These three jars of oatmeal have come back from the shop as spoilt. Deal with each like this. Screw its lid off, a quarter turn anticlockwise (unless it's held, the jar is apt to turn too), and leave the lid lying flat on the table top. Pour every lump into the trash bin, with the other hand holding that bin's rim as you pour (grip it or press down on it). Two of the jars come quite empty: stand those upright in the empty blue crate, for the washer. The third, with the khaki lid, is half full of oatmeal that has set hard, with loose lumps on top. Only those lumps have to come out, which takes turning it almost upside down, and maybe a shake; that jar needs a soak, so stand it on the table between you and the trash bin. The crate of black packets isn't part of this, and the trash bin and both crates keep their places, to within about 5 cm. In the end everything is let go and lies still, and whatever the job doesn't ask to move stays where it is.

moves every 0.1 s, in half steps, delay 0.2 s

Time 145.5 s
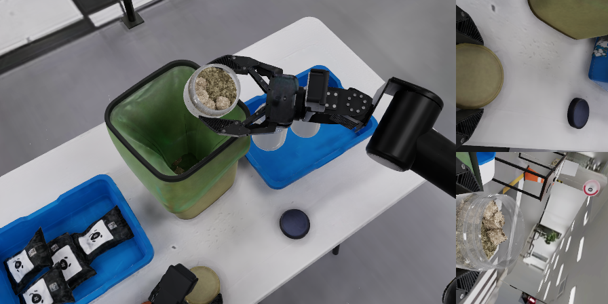C562 R484647357401503515513459590084e621670313 L485738297540574555581499442084e484665184

R435506572499500487490 L500504497
R455506549499502490490 L500504497498500501518
R471500531500502494490 L500502497498500501518
R485504513e492480518 L502500499500500500515
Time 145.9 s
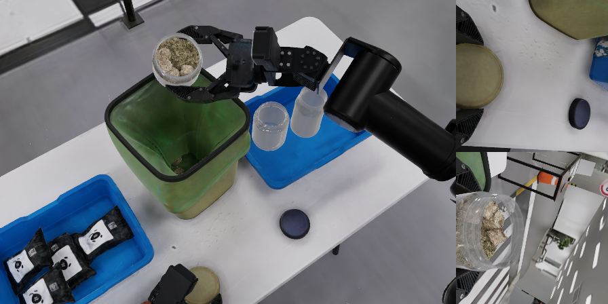C562 R468649375402513516509459591084e603661324 L485739297539574554581499442084e484665184

R495500504e502488514 L500500500500500500507
hold
hold
hold
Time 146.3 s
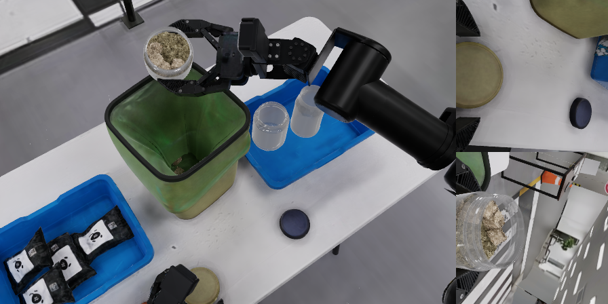C562 R465649378403515516508458591084e600658327 L485739297539574554581499442101e484665184

hold
L499490498
L497480497
L494458500503500497500
L490440501505498496500
L484416509509498495495
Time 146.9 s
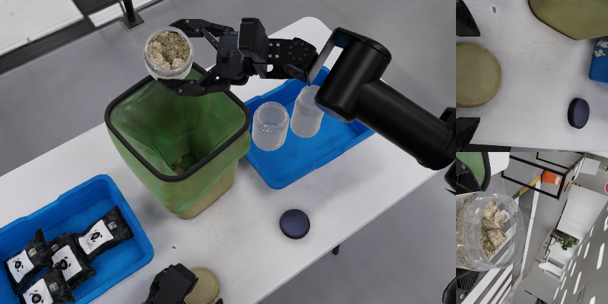C562 R465649378403515516509458590084e600658327 L485736296539574554581499442101e484664183

L481398514513498494495
L474388522515496493483
L473384526518494490485
L470380529519494489470
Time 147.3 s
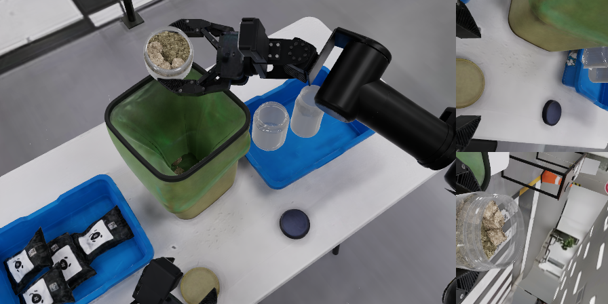C562 R465649378403515516509458590084e600658327 L482718299542568560582499443096e482661181

L468380530519494489476
L466378534521494490464
L468378536522494489474
L469382543522494489464
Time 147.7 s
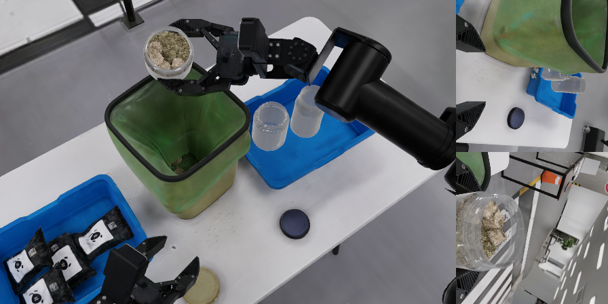C562 R465649378403515516509458590084e600658327 L476694305545556570585499447063e480661182

L467386550522494489475
L469398564521494490473
L468412576521492490483
L478442591518494493489
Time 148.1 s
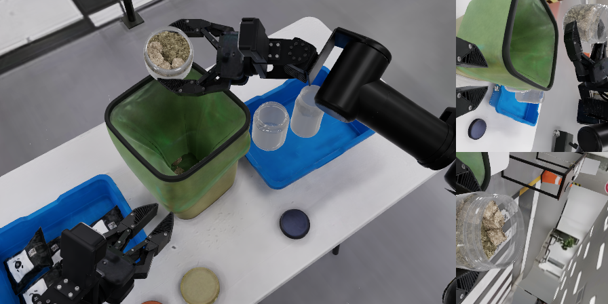C562 R465649378403515516509458590084e600658327 L469671314545541579587499451024e478663191

L485470598512494495500
L492502589506494498500
L496522575
L499542548499498498500
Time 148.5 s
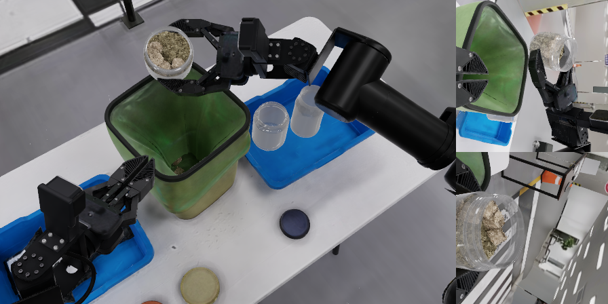C562 R465649378403515516509458590084e600658327 L464661332542531585590500456009e475665206

L501546528
L502542511
L503536503
L502526499
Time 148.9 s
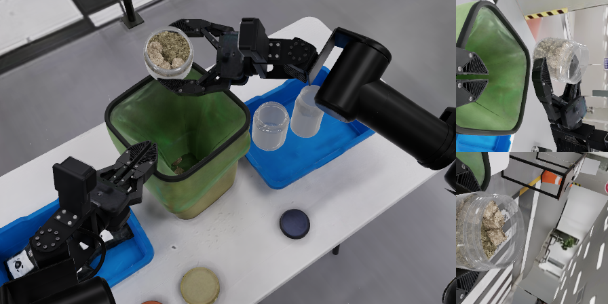C562 R465649378403515516509458590084e600658327 L464668341541530586590500457009e476666213

L502522499
L500522497
L500520497
L500520497
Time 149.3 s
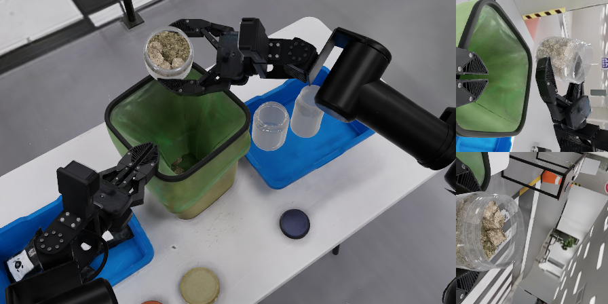C562 R465649378403515516509458590084e600658327 L464670342541529586590501457009e477667213

L500520497
L500520497
L500520497
L500520497
L500520497
R500500503509498498490 L500520497
R500500506517496498490 L500520497
R499502511537494497490 L500520497
R498506513551492495490 L500520497
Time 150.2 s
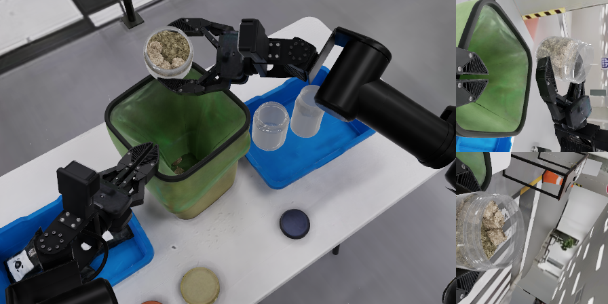C562 R465649378403515516508456589084e600658328 L464670342541529586590501457009e477667213

R497506515563492493490 L500520497
R497504515573492492490 L500520497
R496504511576492493490 L500520497
R497506508576492493490 L500520497
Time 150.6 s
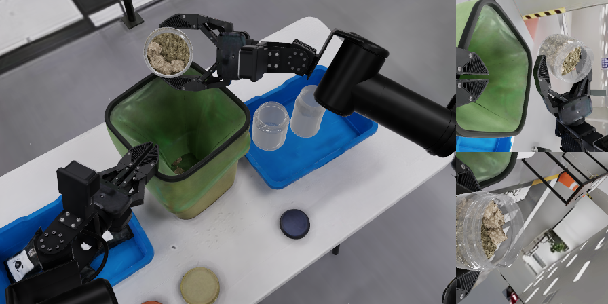C562 R465648381402512516503427568084e602654332 L464670342541529586590501457009e477667213

R497504503574492491490 L500520497
R497502500574494491490 L500520497
R495498488576496493490 L500520497
R494498481576496493490 L500520497
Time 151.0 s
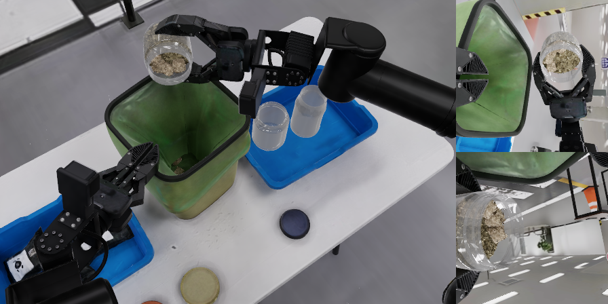C562 R464649383402507516495401516084e603647337 L464670342541529586590501457009e477667213

R494482471576496493490 L500520497
R494468468577496494490 L500520497
R494450460577496494490 L500520497
R495446457574500494490 L500520497
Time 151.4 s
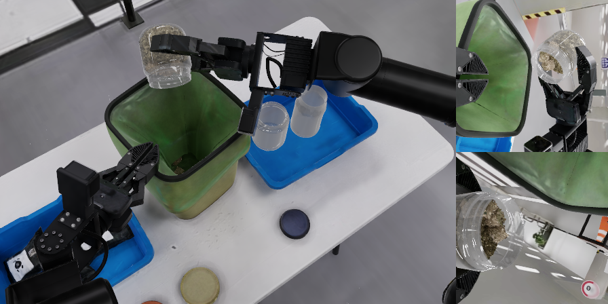C562 R463646379401502517490413452084e606642341 L464670342541529586590501457009e477667213

R493446456575500495490 L500520497
R493456453577500494490 L500520497
R496468461566502493490 L500520497
R497474466556502494490 L500520497
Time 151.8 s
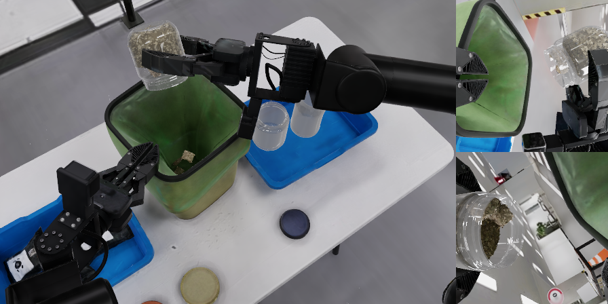C562 R462636371401497516487454412084e609638343 L464670342541529586590501457009e477667213

R499484477541502496490 L500520497
R499490487526500499490 L500520497
R500496497513500499490e500506497 L500520497
L500520497
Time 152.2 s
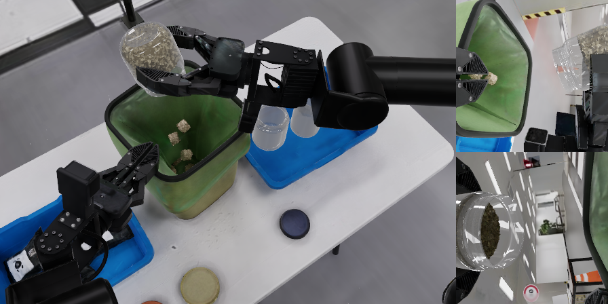C562 R461631365401495516485488402084e609634345 L464670342541529586590501457009e477667213

L500520497
L500520497
L500520497
L500520497
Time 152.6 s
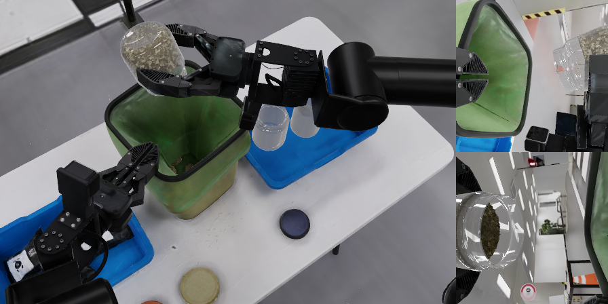C562 R461631364401495516485493401084e610634345 L464670342541529586590501457009e477667213

L500520497
L500520497
R508502491490500504490 L500510494
R515504481480498507490 L498500491
R534510463461496513490 L497472484
R546512449443496517490 L497446479
R560524432429492519490 L510422465503502500506
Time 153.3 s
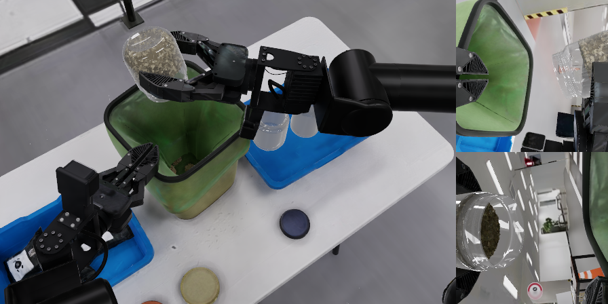C562 R464631361401492515487481403084e612637343 L464670341541530586590500457009e477666212

R568528423421490521490 L523416453506504500506
R569536421416490520490 L545448439503504500522
R567540421415488518490 L563478429500502500519
R565550428414488517490 L573520426494502502539
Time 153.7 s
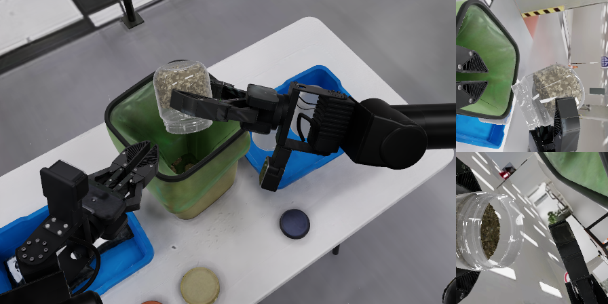C562 R476635347402486516498432427084e624648336 L467655333543529586590500456016e476665208

R563556432414488514490e563550429 L576548426493502504530
R557566440411490511490e558546426 L576572429491502505540
R552572447410492509490 L574584433491502505532
R543582455410496504490 L573590434490500504539
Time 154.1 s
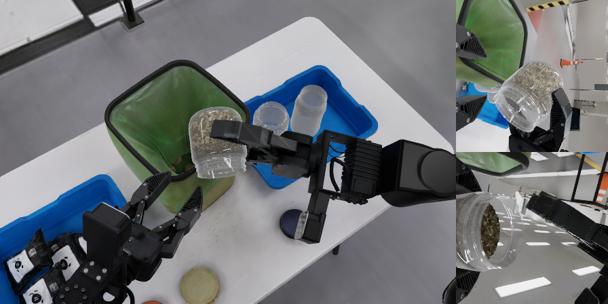C562 R489646333403485517512402484084e636658324 L482660318543533584589500454056e484668193

R537586460411498501490 L571592433490500501527
R528590468412502502490 L565582441493502501523
R522596473411504501490 L556574449493500501512
R514602483411510498490 L541552462494500500506
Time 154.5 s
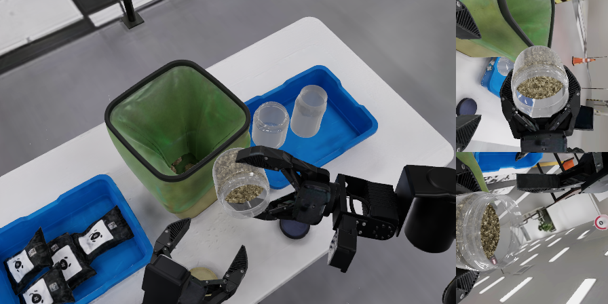C562 R496661325403494521515411542084e644663312 L494676307542539582589501454096e496667177

R508604491414514495490e496534416 L530534474e516482470
R500608494418516494490e482536415 L514514488e503490485
R500614500425520493490 L506508495
R495616504444518493490
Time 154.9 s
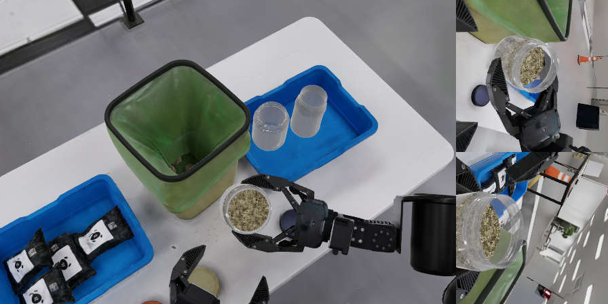C562 R499684321405513527520462590084e645670296 L503687299542541581589500454108e504663167

R493620504458514494490
R491616505476508497490
R491614502490502498490
R493598498
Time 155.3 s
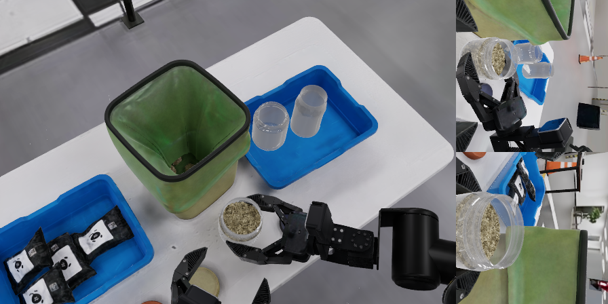C562 R498708321409528530530498595084e638675284 L503688299542542581589500454108e504662166

R493580495
R495552497
R497536497
R497518497
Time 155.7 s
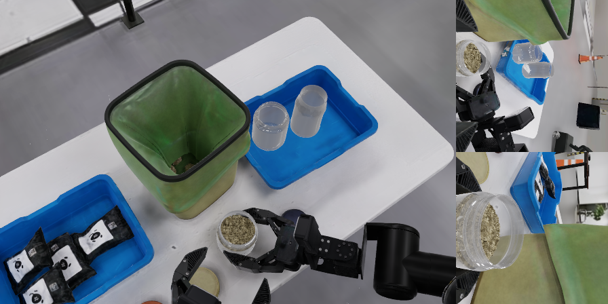C562 R497726322409530530531500595084e632678282 L503688299542542581589500454108e504662166

R498510494
R500510494500498500517
R502508493500498500517e502498517
R502508493499500498514e504498517
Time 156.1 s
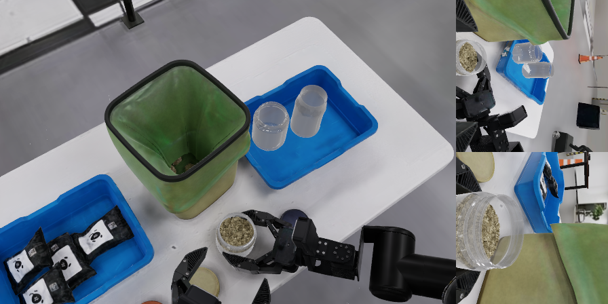C562 R496730322409529530531500595084e630678282 L503688299542542581589500454108e504662166

R497500497500498500507
R499500496
hold
hold
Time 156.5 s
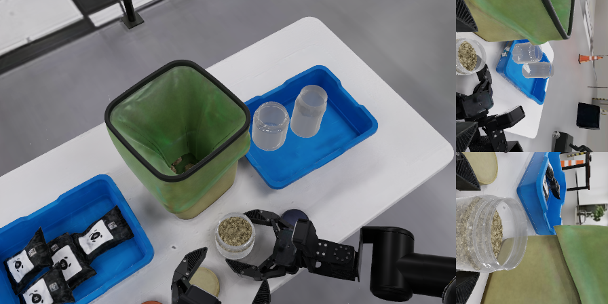C562 R496731321409529529530500595100e630678284 L503688299542542581589500454108e504662166

hold
hold
hold
hold
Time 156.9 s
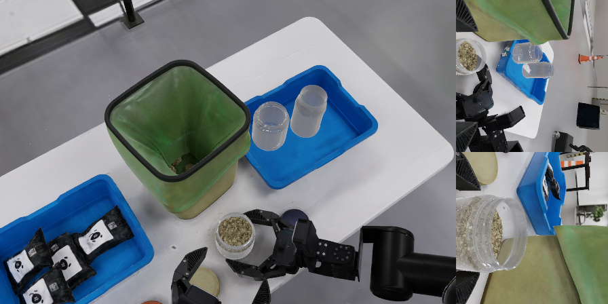C562 R496731321409529529530500595100e630678284 L503688299542542581589500454108e504662166

R506494498
R515490495
R531480489
R542474487
R552460484
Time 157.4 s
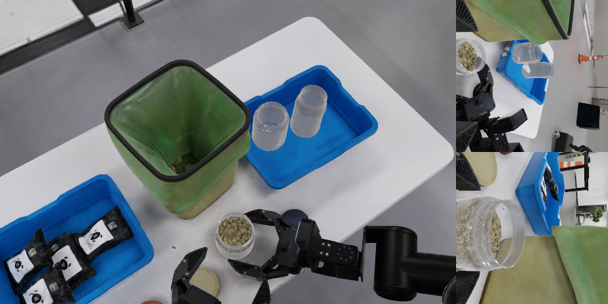C562 R497729321409529529530500595100e632677285 L503688299542542581589500454108e504662166

R558448479
R561434479
R558424479
R551424482500500500507
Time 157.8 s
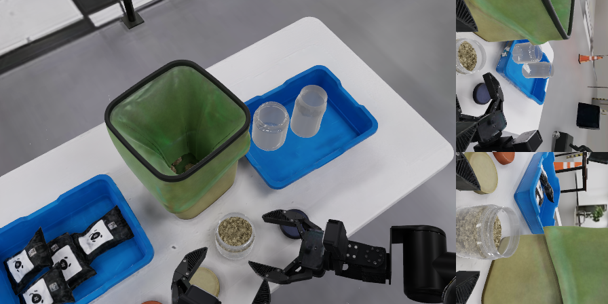C562 R508722318409529529530500595100e645673284 L503688299542542581589500454108e504662166

R544430483500500500507
R531448489500500500507
R519466491
R510484496
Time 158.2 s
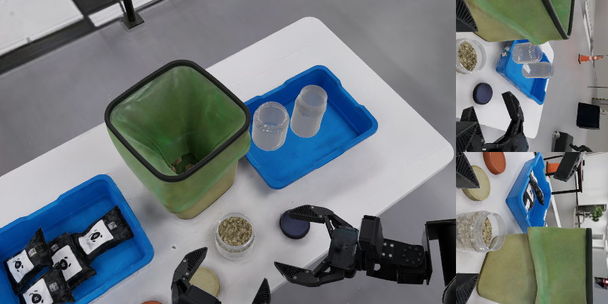C562 R519706314409529529530500595105e659664285 L503688299542542581589500454108e504662166

R504496499
hold
hold
hold
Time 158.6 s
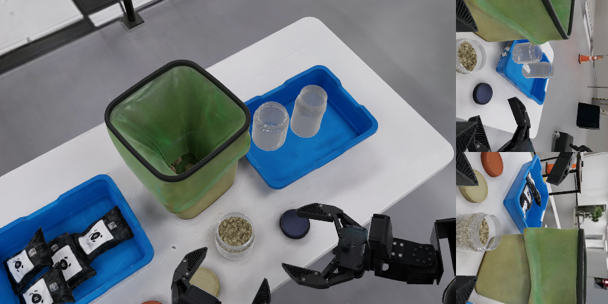C562 R521703313409529529530500595108e662662286 L503688299542542581589500454108e504662166

hold
hold
hold
hold
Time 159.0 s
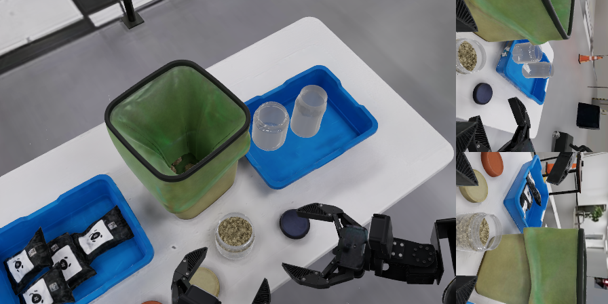C562 R521703313409529529530500595108e662662286 L503688299542542581589500454108e504662166

hold
hold
hold
hold
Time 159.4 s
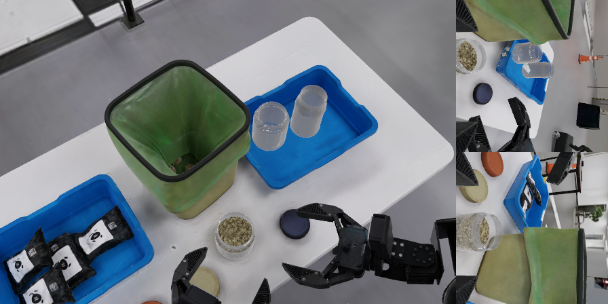C562 R521703313409529529530500595108e662662286 L503688299542542581589500454108e504662166

hold
hold
hold
hold
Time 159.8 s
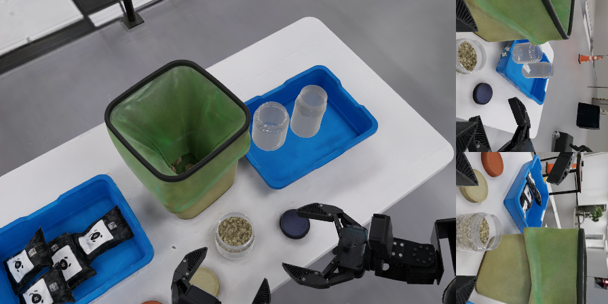C562 R521703313409529529530500595108e662662286 L503688299542542581589500454108e504662166

done
